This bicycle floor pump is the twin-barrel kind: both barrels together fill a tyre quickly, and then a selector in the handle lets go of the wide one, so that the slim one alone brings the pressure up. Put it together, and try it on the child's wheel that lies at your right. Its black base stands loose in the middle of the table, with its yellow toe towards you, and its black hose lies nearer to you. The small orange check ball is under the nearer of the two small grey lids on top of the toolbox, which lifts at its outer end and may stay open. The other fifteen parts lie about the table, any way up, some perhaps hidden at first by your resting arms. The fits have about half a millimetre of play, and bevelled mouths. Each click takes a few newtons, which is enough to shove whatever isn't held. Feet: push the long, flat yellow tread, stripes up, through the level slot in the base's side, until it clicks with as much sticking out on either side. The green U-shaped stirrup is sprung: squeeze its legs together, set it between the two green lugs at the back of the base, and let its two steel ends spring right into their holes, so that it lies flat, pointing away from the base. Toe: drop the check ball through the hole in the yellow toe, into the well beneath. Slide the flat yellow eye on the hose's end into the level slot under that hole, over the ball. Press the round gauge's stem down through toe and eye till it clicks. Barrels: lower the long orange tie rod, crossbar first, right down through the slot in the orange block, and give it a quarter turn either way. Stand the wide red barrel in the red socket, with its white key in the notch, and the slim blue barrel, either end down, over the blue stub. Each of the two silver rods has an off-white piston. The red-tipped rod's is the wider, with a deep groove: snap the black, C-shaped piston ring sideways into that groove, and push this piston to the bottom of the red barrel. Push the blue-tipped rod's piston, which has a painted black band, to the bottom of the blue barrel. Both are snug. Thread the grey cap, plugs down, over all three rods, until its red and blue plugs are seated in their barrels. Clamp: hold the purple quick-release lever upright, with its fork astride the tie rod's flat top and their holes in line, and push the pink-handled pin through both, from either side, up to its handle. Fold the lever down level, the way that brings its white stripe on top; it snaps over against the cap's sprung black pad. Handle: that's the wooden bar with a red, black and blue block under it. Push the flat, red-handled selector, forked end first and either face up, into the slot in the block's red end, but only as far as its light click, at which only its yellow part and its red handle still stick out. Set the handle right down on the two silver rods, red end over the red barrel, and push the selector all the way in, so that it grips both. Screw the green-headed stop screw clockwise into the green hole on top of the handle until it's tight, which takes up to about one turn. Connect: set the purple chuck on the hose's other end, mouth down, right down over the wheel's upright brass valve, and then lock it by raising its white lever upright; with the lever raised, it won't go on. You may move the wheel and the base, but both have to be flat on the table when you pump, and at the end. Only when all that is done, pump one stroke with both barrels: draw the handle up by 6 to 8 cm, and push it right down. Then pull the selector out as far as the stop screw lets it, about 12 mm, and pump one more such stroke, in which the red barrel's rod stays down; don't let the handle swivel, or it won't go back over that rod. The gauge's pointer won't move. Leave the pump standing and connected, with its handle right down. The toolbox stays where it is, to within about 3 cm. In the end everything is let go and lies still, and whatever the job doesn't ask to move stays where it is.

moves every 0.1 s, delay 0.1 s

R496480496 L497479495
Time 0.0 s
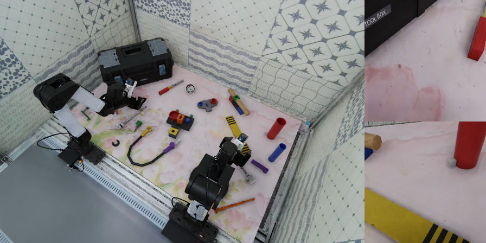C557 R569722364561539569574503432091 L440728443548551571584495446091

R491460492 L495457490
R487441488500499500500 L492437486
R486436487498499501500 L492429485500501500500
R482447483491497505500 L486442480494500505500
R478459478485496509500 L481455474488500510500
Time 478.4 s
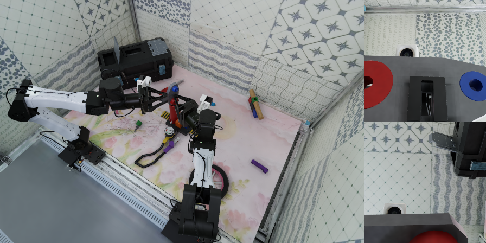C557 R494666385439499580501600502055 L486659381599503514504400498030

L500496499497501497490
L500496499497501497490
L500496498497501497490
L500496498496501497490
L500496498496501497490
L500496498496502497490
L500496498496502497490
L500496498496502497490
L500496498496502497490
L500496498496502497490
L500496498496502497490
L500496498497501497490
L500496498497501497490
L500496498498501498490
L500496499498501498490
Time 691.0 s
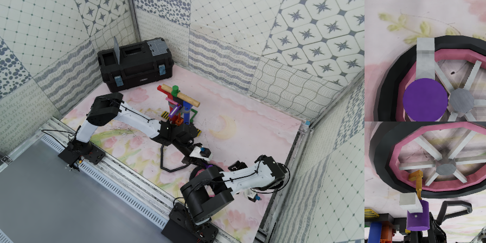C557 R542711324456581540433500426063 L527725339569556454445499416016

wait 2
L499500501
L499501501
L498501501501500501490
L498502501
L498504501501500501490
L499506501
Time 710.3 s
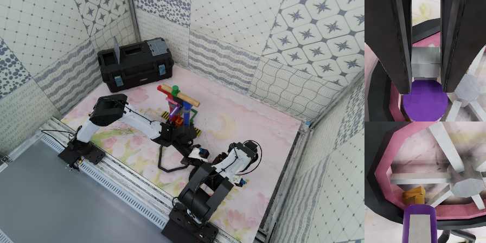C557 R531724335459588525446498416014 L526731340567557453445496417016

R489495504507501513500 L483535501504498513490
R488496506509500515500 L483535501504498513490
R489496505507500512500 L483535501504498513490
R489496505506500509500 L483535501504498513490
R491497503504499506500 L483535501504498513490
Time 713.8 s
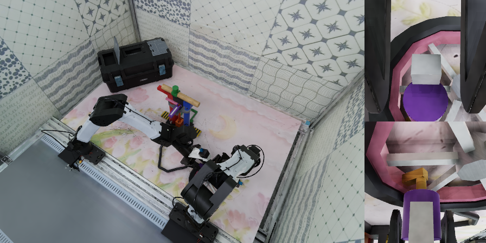C557 R529723337448579534444499417035 L526731340567557453445496416041

R505504496497499496500 L501498501
R505504496497499496500 L501498500
R505504496497499496500 L501498500
R505504496497499496500 L501498501
R505504496497499496500 L501498501
R505504496497499496500 L501498500
R505504496497499496500 L501498500
R505503497497499497500 L501498501
R504503498498499497500 L501498501
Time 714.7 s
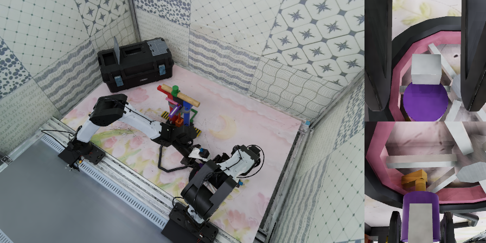C557 R529723337450580532444498417035 L526731340567557453445496416041

R503501499 L501498501
R502501500 L501498501
L501498500
L501498500
L501498500
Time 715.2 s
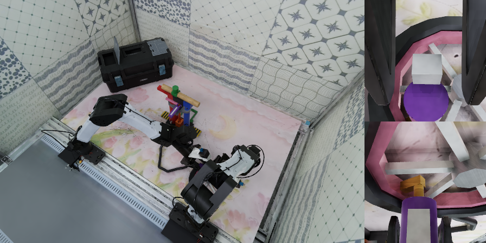C557 R530724336450581531445498417035 L526731340567557453445496416041

L501498500
L501498500
L501498500
L501498500
L501498500
L501498500
L501498499
L501498500
L501498500
L501498500
L501498500
R509485495 L494484504
R517471490 L486470509
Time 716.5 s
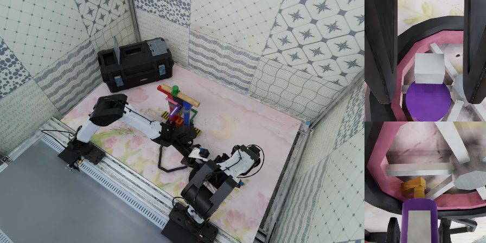C557 R530723336451581531445498416035 L526732341567557454446496416041

R517459489502499498515 L482464515503498501500
R510456486503498496515 L481457520506496501500
R499460486503496496508 L486459519507495500500
R494456489506495493500 L485475518510494504500
R493453493508494491500 L485491518512492507500
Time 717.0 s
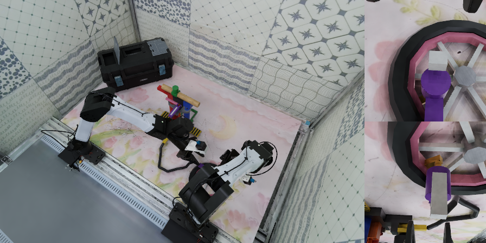C557 R537708335457583536446508416049 L521721346568561460451498413041

R493454495509494490500 L486499517513492508500
R493454497511494489500 L488497520515490508500
R493454498512493488500 L490490521516489507500
R494462499511494489500 L493483517515491504500
R493464503513492489500 L494480518516490504460
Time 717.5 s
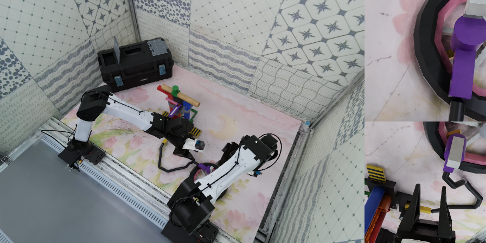C557 R537691336469584545455529416049 L516727354561577480462506408041

R492467506514489488500 L493482522517489506460
R491469511517486487500 L491484525519487507481
R492469514519484485500 L489486528520485509500
R492473515520483485500 L487491529520484510500
R494475518521482484500 L486494529520483511500
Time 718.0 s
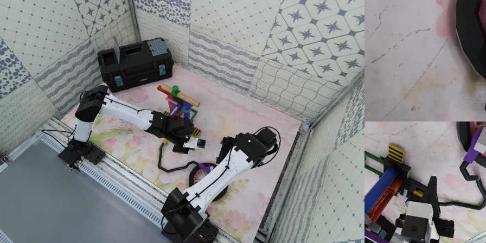C557 R535682338473581553472546416049 L514723362554584505474523406000

R495477520522481484500 L484500529521483512500
R496478522522480483500 L482506530521483514500
R496479522522480483500 L480509530521483516500
R495480522523479483500 L480507530521483516500
R495481522523479483500 L480504530522483515500
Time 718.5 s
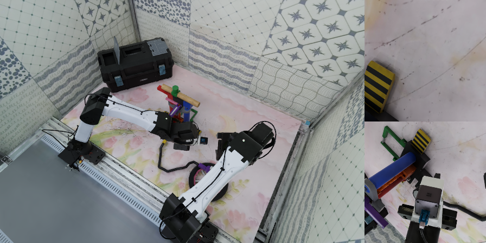C557 R533677344473574562499564423049 L510724372539586534488541410000

R494483522523479483500 L479502529522483515500
R494486522522479483500 L478502531522483515500
R494488522522478483500 L477501532522482515500
R494489522522478483500 L475500532523483515500
R494490522522478484500 L474499532523483516500
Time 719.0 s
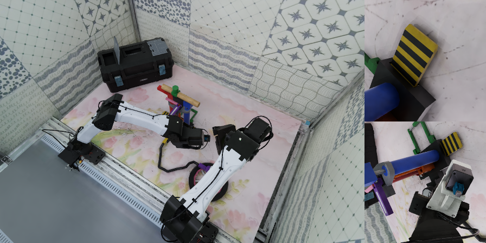C557 R531674351469566569528575441049 L507726381517580558497559420000

R494492523522478484500 L477497525518488513500
R494493523522477485500 L481495517513492509500
R494494524522477485500 L484492511509496506500
R494494523522477485500 L489491508506498504500
R493494523522477485500 L493492507505499503500
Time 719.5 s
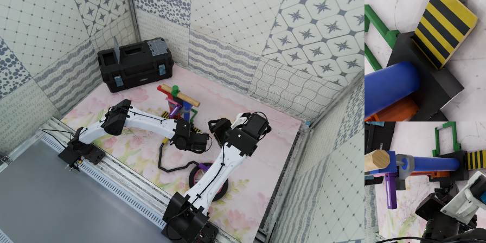C557 R529673359461558572552578466049 L503727386504573568499568427000

R493493522522477485500 L495493506504499503500
R492493522522477485500 L495493506504499502500
R493492521522477485500 L495493506504499502500
R493489521523477484500 L495495506504499503500
R493486522524477484500 L495495506504499503500
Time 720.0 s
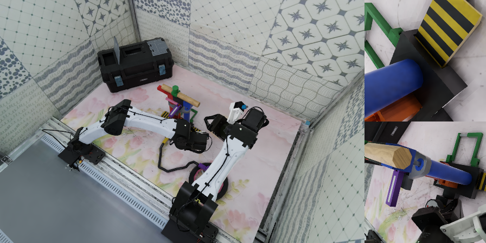C557 R527675366451552570569573494049 L503727386504573568499568427000

R493484522525477484500 L495495506504499503500
R492484521525477484500 L495497506504499503500
R492486520525477485500 L494497506504499503500
R492487520524477485500 L495497505504500503500
R492487519524477486500 L495497505504500503500
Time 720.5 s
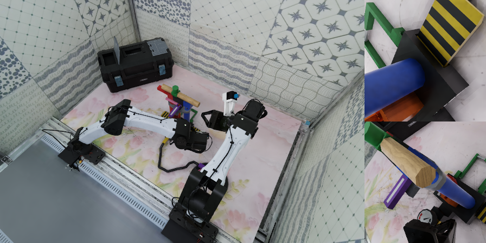C557 R525674374442548566578557527049 L503726386504573568499568427000

R491488518523477486500 L495497506504500503500
R490489516522477487500 L495497506504500503500
R490490515522478488500 L495497505504500503500
R490491514521478488500 L495497505504500503500
R490491513520478489500 L495497505504500503500
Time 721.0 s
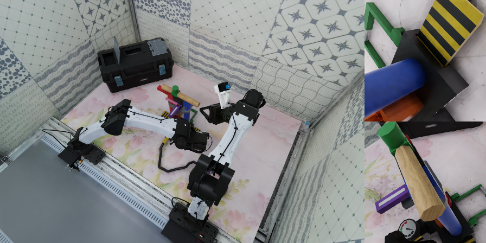C557 R524673382434546560575534557049 L503726386504573568499568427000

R491491508516483493500 L495497506504500503500
R491492506515485494500 L495497506504500503500
R491493505513486496500 L495498505504500503500
R492492507514486496500 L495498504504500503500
R493493506511489498500 L495499504503500503500
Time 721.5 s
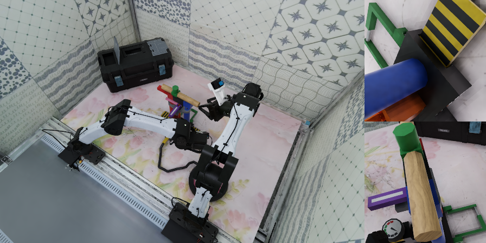C557 R522673386429546554566515574049 L503726386504572569500569428000

R493494504511491499500 L495499504503500503500
R493492504512491499500 L495499504503500503500
R493492507513490498500 L494499504503500503500
R493492508513490499500 L495499504503500503500
R494493505509493501500 L495499503503500503500
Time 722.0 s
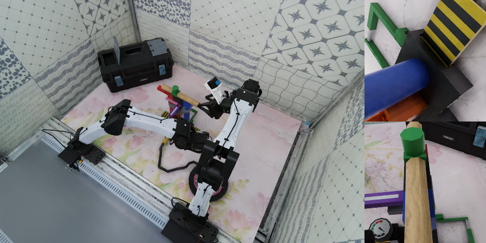C557 R521673389427545552559502581049 L503726386504572570499570428000

R495493501506495502500 L495499503502500503500
R496493499504497503500 L494499503502500503500
R496492500504498504500 L494500503502500503500
R496494500503498504500 L495499503502500503500
R496494500503498504500 L495500503502500503500
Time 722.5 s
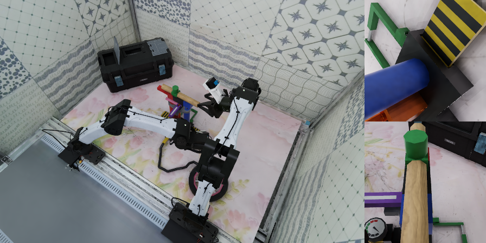C557 R521673389427545551556498583049 L503726386504572570499570428000

R496494500502498505500 L494500503502500503500
R496494500502498505500 L495500503502500503500
R496494500503498505500 L495500503502500503500
R497494500503498504500 L495500503502500503500
R497493500503499504500 L495499503502500503500
R497494500502499504500 L495500503502500503500
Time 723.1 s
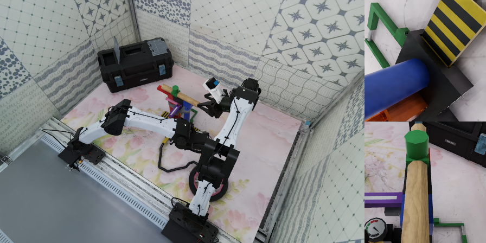C557 R521673389426545551556498583049 L503726386504572570499570428000

R497494500502499504500 L495500503502499503500
R496494500502499505500 L495499503502499502500
R497494500502499504500 L496499503502500502500
R496494500502499504500 L497499503
R496494500502499505500 L497499503
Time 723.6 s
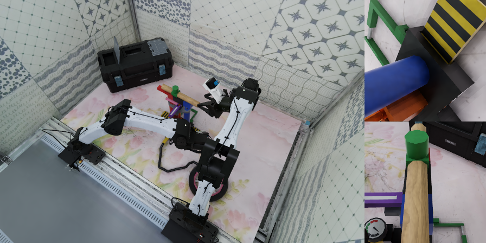C557 R520673389426545551556498583049 L502726386503571570499570429000

R496494500502499505500 L497500503
R497494500502499505500 L497499503
R497494500502499505500 L497499503
R497494499502499505500 L497499503
R497494500502499504500 L497499503
R497494500502499505500 L497499503
R497494500502499505500 L497500503
R497494500502499505500 L498499502
R497494499502499504500 L499499501
R497494499502499504500
R497495500502499504500
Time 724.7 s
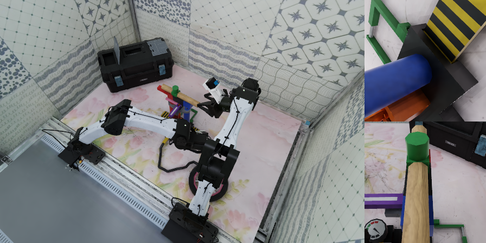C557 R520672389426544551556498583049 L502726387503571571498571429000

R497495500501499504500
R498496500501499503500
R498496500501499503500
R498496500502499503500
R498496500502499503500
